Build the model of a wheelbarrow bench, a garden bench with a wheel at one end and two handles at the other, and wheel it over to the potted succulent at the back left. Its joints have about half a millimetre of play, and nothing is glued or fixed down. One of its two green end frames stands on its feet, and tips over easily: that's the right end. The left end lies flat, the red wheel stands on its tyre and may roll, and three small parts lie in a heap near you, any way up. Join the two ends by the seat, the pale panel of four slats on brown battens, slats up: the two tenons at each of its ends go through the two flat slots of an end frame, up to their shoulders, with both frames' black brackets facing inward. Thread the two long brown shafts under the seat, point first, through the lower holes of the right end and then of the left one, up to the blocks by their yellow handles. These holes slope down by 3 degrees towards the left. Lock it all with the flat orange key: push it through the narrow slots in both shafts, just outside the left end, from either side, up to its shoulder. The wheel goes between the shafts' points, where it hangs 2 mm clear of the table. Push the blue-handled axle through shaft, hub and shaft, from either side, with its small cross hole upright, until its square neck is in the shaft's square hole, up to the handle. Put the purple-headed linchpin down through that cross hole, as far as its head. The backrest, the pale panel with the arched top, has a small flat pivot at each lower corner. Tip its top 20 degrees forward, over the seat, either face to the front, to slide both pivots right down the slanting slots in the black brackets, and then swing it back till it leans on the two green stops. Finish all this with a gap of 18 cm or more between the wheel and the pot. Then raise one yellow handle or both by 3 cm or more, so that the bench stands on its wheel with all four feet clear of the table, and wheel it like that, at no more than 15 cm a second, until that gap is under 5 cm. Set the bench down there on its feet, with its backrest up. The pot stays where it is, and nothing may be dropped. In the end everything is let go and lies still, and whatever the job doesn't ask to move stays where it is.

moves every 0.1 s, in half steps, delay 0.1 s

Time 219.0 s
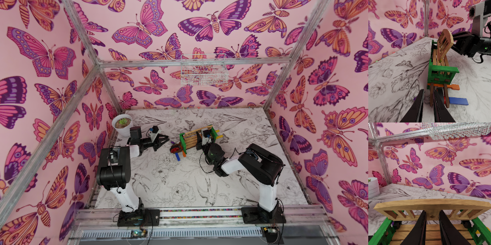C551 R518683382467497594594498533024 L473691376590522537539496408018

R499502504 L495460496507502498500
R499500504 L497466498507504498500
R499496504501500506490 L497468498507504498500
R499496504 L498466499507504498500
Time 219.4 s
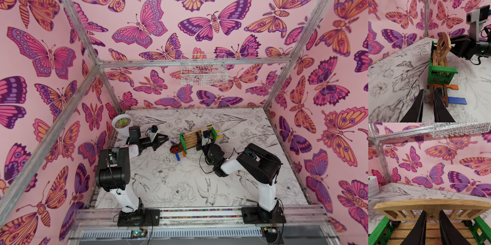C551 R518685382467497594594498533024 L473690376590522537539496408018

R499494504 L498468499507502498500
R499494504 L498470499507502498500
R499494504 L498480499
R500496503 L499490502
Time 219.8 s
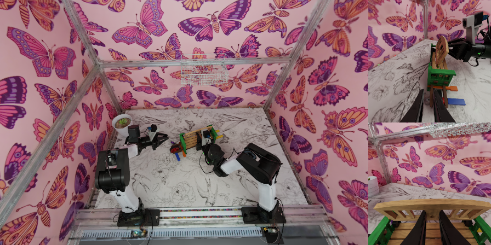C551 R518684382467497594594499533024 L473686376591520537538499407018

hold
hold
hold
hold
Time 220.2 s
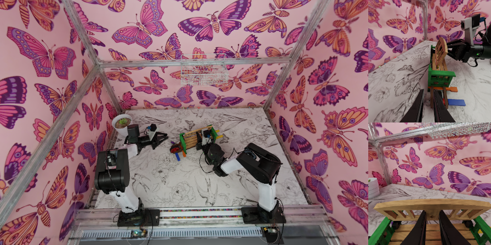C551 R518684382467496594594500533024 L472686376591519537537499407018

hold
hold
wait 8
L502506501493494502500
L506508502486490502500
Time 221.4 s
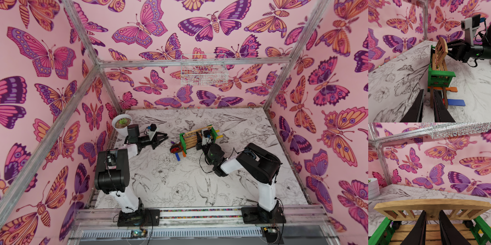C551 R518684382467496594594500533024 L472686376591519537538498407018

L505514506470474503504
L504520511458460503500
L506526512443448502505
L502534517433438502500
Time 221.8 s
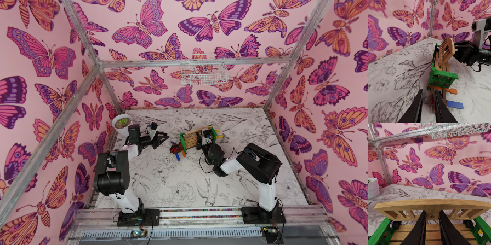C551 R518684382467496594594500533024 L473687378585527545550484415023

L496542522428432503500
L490548520422428504500
L487550520421426506505
L485540524422424507505
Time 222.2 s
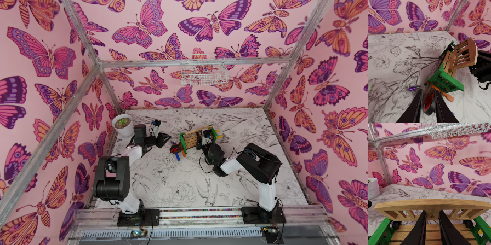C551 R518684382467496594594500533024 L475693380570547554572458444026

L483534522425424506500
L481540518424424508500
L480552513421424508500
L480566507417424508500
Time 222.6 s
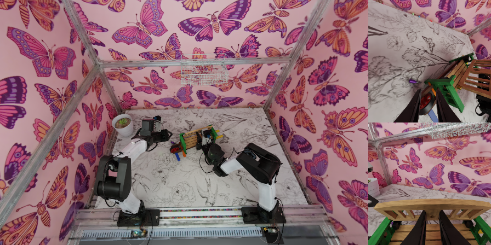C551 R518684382467496594594500533024 L475692385551566555584447486028

L480572500416424509500
L479570494414424511500
L480564490414426511500
L482562484414426511500
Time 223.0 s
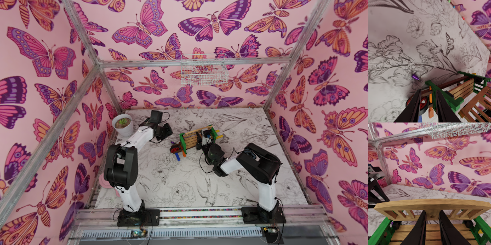C551 R518684382467496594594500533024 L476698390534585540581451534028

L481564476413428512500
L483564470412428511500
L481560466414434511500
L480556460416438512500
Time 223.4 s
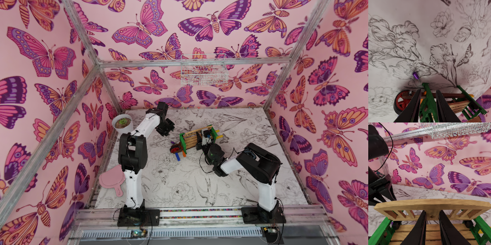C551 R518684382467496594594500533024 L476703394525595518563470572028

L480546453429450512500
L483538450442462511500
L481530446456476509500
L482522454468486509500
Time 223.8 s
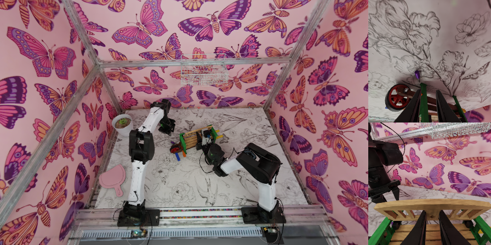C551 R518684382467496594594500533024 L476707394521598500547490588028

L483520462477492508500
L486520472482494507500
L487522478485496506500
L487520480488498506500
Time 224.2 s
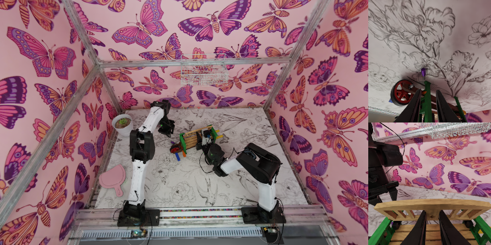C551 R518684382467496594594500533024 L475707391521598496544495589028

L489520484488498506500
L491518488491500506500
L493512492495500504500
L497502498
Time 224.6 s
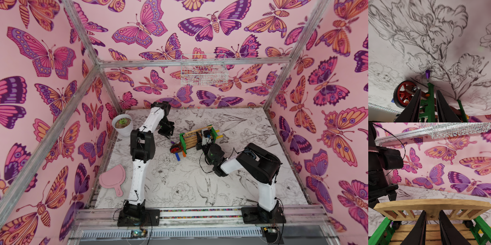C551 R518684382467496594594500533024 L474710389520598490544500590028

L497496500
L497496500
L497496500
L497496500
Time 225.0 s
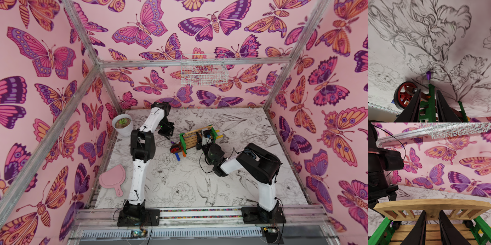C551 R518684382467496594594500533024 L474710389519598490544501590028

L499494502
L500494503
L500492503
L500492503
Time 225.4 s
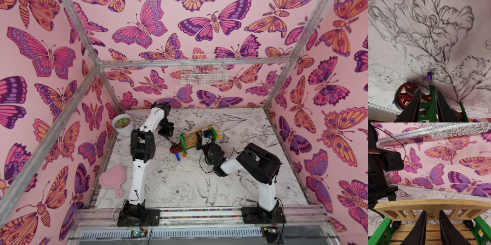C551 R518684382467496594594500533024 L473710389518598489544502590028

L502492504
L502490504
L500492503
L502492501
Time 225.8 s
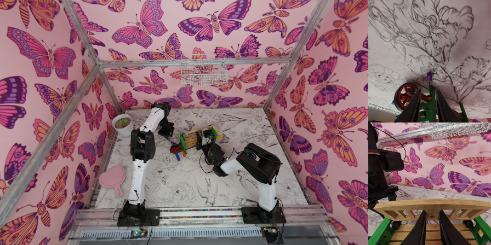C551 R518684382467496594594500533024 L474710389519598490544501590028

L502494501
hold
hold
hold
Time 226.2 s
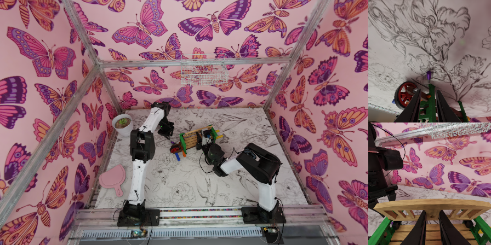C551 R518684382467496594594500533024 L474709389519598491544500590028

hold
L503504500
L507510498
L510520497
L512530494500502503500
L514536498
L514534501
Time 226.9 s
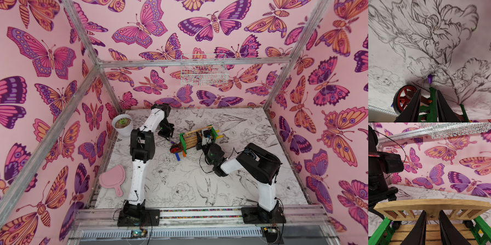C551 R518684382467496594594500533024 L473714388518598489544502590028

L518530503
L516518502
L516516502506500502500
L513512502
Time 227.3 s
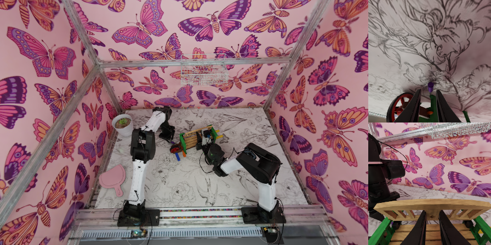C551 R518684382467496594594500533024 L474718388517598490544501590028

L514514501
L514516501
L513516500
L513514500
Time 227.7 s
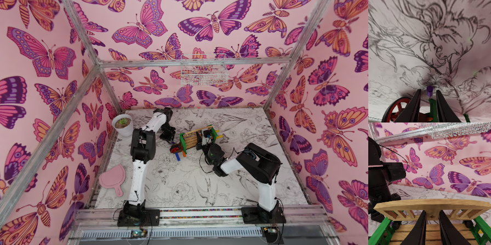C551 R518684382467496594594500533024 L475721388517598491544500590028

L512508501
L511504498
L510504497
L509504494
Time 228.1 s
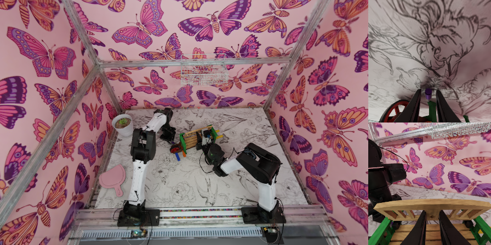C551 R518684382467496594594500533024 L475721388517598492544499590028

L509502494
L509502494
L508502496
L506500499
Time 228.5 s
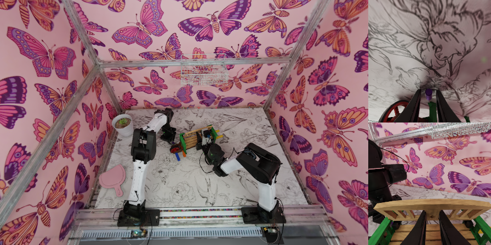C551 R518684382467496594594500533024 L476722388517598492544500590028

hold
hold
hold
L500500500502500501471
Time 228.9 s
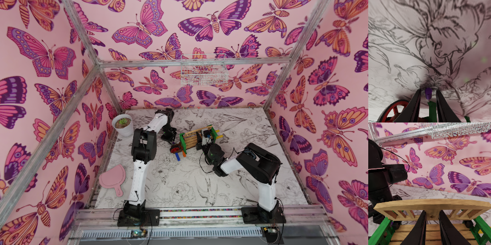C551 R518684382467496594594500533024 L476722388517598492544500590028

L500500500500500500471
L500500500500500500488
L500500500500500500490
L500500500500500500490
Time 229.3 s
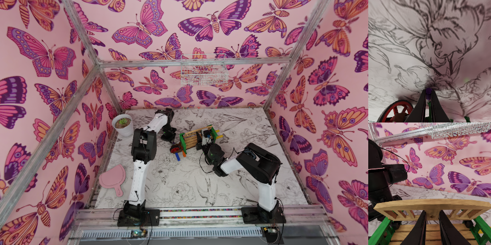C551 R518684382467496594594500533024 L476722388516598492544500590011

L500500500500500500490
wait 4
L496494502
L490490503
L484476505
L478462509
L476450512506506499490
L470446510511510498490
L473454500524524501490
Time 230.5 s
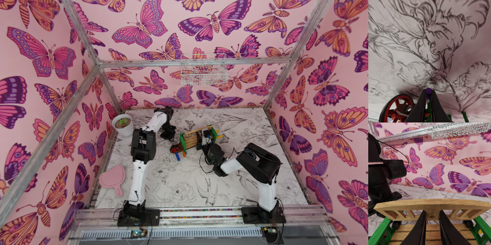C551 R518684382467496594594500533024 L475716389517598495545497589011

L480460497537536500490
L488470499552548497490
L495474516566558495490
L500476527576562495490
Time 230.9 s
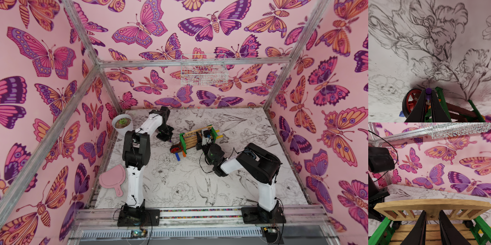C551 R518684382467496594594500533024 L472711383518598508560482578011

L503474540582566494490
L505468546585566494490
L507464550586568492490
L510460547589568492490
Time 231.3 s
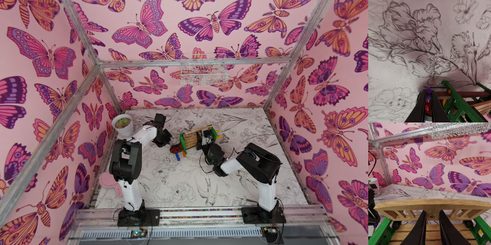C551 R518684382467496594594500533024 L470710381526591532579460548011

L512454544589570492490
L516450539589572492490
L516442539592572491490
L518440533593572492490
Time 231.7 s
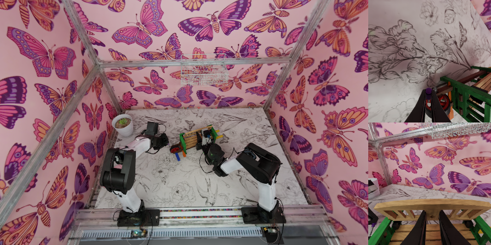C551 R518684382467496594594500533024 L470708381543576549585447507011

L520438527593574492490
L520434523596574492490
L520430517596576492490
L518436509596576492490
